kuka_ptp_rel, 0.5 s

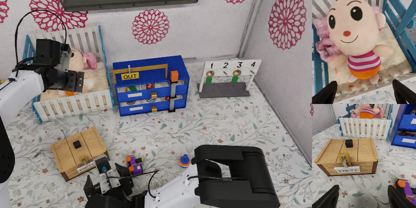R joints 80 113 54 23 56 33, 214 97 80, 90 29 -32, 30 -95 -2, 80. L joints -12 117 98 -29 -6 5, 544 198 158, 68 -5 -73, -22 -97 -14, 91. Camera -119 2 745, 65 -12 -76, -18 -98 0

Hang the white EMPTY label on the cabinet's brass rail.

R: PTP_REL {A1 1.34, A2 5.00, A3 7.89, A4 -3.73, A5 -1.34, A6 1.15}
R: GRIP(79.0)
L: PTP_REL {A1 -0.02, A2 -0.09, A3 -0.19, A4 0.09, A5 -0.01, A6 -0.02}
L: GRIP(91.4)
